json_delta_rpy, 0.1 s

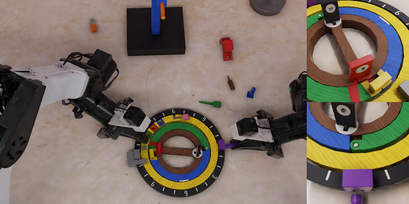R 233 -198 17, -10 76 -64, 99 12 -1, 13. L 244 24 29, -43 -75 -50, -87 49 1, 0. Camera -6 -1 845, 39 0 -92, 0 -100 0

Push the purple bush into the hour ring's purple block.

{"right": {"position": {"x": 0.0, "y": -0.2, "z": -0.6}, "grip": 0.00}}
